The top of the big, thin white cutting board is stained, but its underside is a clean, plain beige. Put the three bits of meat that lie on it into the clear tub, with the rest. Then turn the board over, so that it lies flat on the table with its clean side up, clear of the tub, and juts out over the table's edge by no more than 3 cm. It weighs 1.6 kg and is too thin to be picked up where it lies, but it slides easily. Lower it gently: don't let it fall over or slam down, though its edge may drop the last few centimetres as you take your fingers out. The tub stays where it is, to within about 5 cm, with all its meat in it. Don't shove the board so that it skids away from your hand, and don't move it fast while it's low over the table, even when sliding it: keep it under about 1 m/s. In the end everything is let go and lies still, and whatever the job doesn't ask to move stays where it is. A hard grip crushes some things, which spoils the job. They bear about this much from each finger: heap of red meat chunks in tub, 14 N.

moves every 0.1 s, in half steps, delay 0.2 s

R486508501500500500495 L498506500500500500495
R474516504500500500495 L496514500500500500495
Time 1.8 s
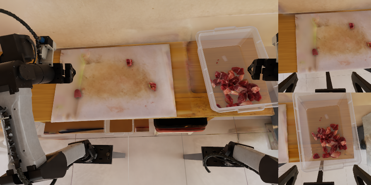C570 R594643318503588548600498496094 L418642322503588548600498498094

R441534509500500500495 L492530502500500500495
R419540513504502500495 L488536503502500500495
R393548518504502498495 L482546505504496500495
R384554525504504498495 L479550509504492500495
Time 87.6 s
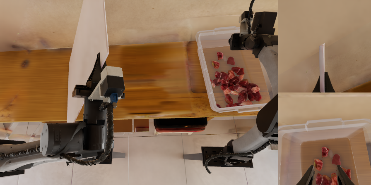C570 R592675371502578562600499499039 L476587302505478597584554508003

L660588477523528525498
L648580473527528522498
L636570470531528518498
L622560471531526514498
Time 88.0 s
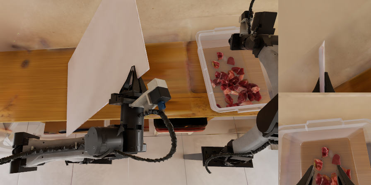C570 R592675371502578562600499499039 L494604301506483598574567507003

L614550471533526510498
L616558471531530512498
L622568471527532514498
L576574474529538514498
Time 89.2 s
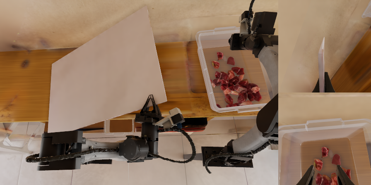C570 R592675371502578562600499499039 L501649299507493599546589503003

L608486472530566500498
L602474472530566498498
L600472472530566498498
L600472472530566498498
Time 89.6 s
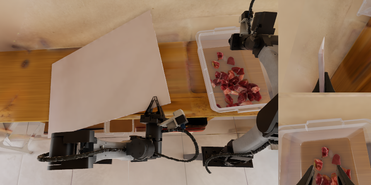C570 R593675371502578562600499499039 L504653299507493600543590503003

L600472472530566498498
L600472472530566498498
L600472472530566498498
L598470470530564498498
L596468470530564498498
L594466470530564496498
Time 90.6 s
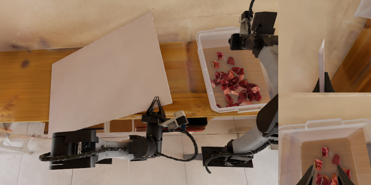C570 R593675371502578562600499499039 L506656300512492599541591502003

L574456472524550493498
L566458474522546493498
L558460475520540495498
L551464477518536495498
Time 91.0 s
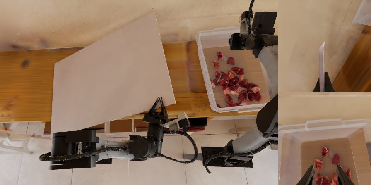C570 R593675371502578562600499499039 L509654299520489597542591502003

L543468479516530495498
L537470482514526495498
L531472484512522495498
L523474487510518497498
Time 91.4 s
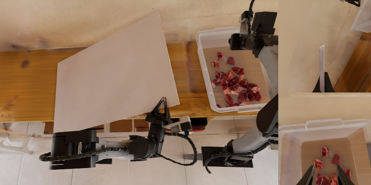C570 R593675371502578562600499499039 L513653297527486595543590501003

L517478491508512496498
L510482495506508496498
L504484498504504496498
L500486500
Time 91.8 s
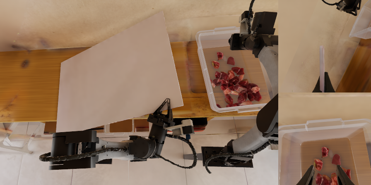C570 R593675371502578562600499499039 L516652296534483592544590501003

L496488502
L496490502
L494490502
L494490504
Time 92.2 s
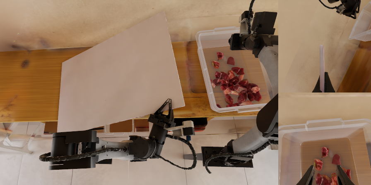C570 R593675371502578562600499499039 L517651296536482592544590501003

L492492504
L492492504
L492494504
L492494504
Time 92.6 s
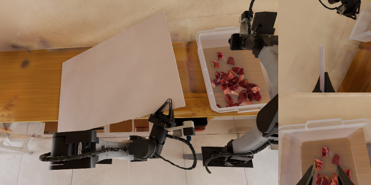C570 R593675371502578562600499499039 L517651295536482591544590501003

L492494504
L494494502
L494496502
L494496502
L494498502
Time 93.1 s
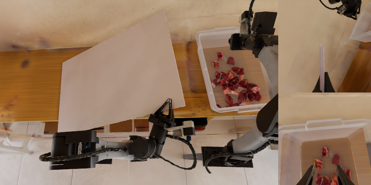C570 R593675371502578562600499499039 L517650295536481591544590501003

L494498502
L494500502
L502516502498498504498
L510532503498498508498
L522564499497500514498
L532594498495502522498
L539624492494502528498
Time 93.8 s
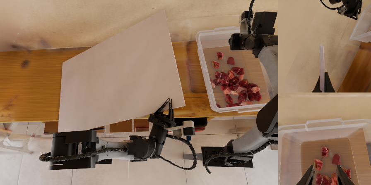C570 R593675371502578562600499499039 L517651296536481591544590501003

L535634488492504532498
L529638486492502532498
L523634483492502530498
L517638483492500530498
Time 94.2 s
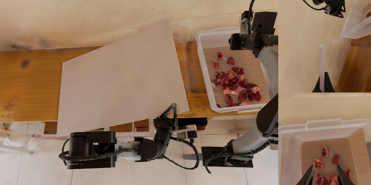C570 R593675371502578562600499499039 L523668294540489591532595498003

L513640481492500530498
L507640482494498530498
L501638484494498530498
L495638488494496530498
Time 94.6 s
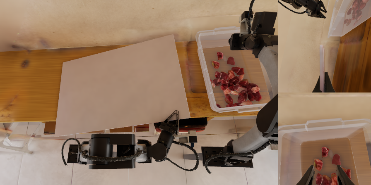C570 R593675371502578562600499499039 L528687292544497590518598495003

L488636491496494528498
L484622495496492526498
L480612497499492524498
L476582499499492518498
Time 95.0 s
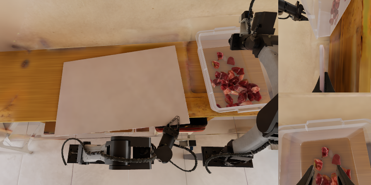C570 R593675371502578562600499499039 L531706290545504589505600493003

L472564498499490514498
L468546500499490510498
L464542500499490510498
L462542500499490510498
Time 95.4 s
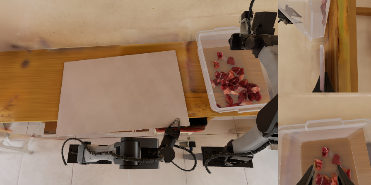C570 R593675371502578562600499499039 L532712290545506589501600493003

L462542500499490510498
L462540500499490510498
L462540500499490510498
L462538502497490510498
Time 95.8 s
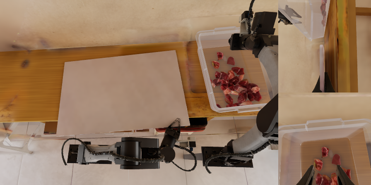C570 R593675371502578562600499499039 L532713290546506589501600493003

L464532502497490510498
L466526506498488508497
L471522512500486508497
L475518515500488506497
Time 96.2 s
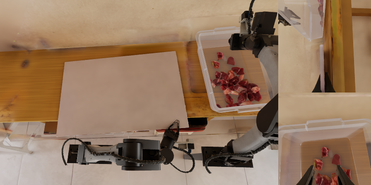C570 R593675371502578562600499499039 L531715288547507588499600493004

L477514515500488506497
L479510513500488506497
L481510513500488506497
L481510513500488506497
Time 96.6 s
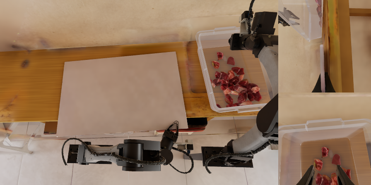C570 R593675371502578562600499499039 L531716288547507588499600492004

L481510511500488506497
L481510511500488506497
L481510511500490506497
L483510511500490506497
L485508511500490506497
L487506509500492506497
L490506507500494504497
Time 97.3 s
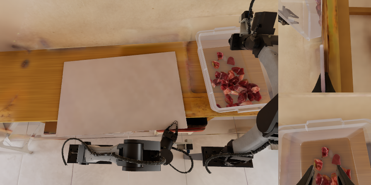C570 R593675371502578562600499499039 L530716288546508589499600492004

L494504506502496504497
L496504506
L496502504
L498502504
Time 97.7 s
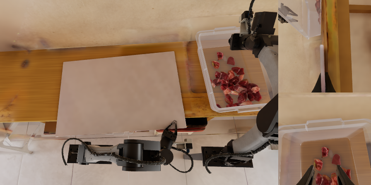C570 R593675371502578562600499499039 L529717289544508590499600492004

L500502504
L500502502
hold
hold
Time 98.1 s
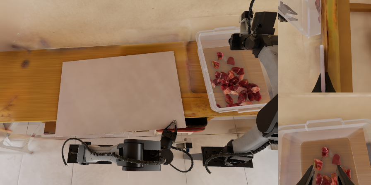C570 R593675371502578562600499499039 L528717289543508590499600492004

hold
hold
L502508498500502504540
L502514496500502504540
L511518481496504498529
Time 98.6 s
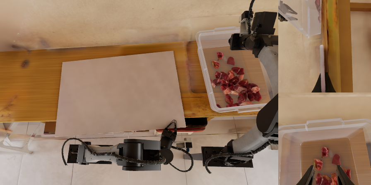C570 R593675371502578562600499499039 L527718290540508591496600492016

L535522454491516489500
L544522430483520487500
L551518417477522485500
L555510411473524482500
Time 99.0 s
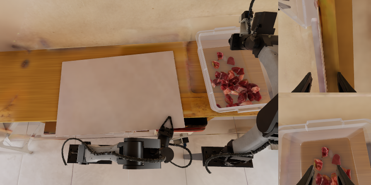C570 R593675371502578562600499499039 L521720292528508596492599494045

L559498415471522476500
L557498423469520476500
L550506427469518480500
L542514428469518486500
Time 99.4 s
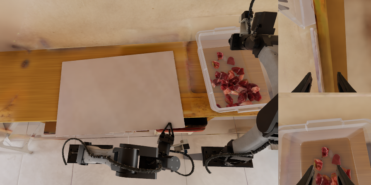C570 R593675371502578562600499499039 L522720284527512595494599489045

L536514430467516488500
L522516431463514488500
L508516434461512490500
L478518439450506491500
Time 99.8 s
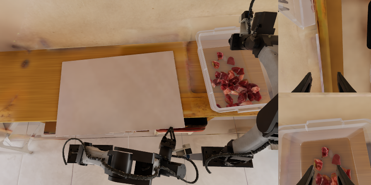C570 R593675371502578562600499499039 L523719279527516595494599485045

L455524441442502495500
L423530441428496498500
L395536442420488501500
L371544440413484507500
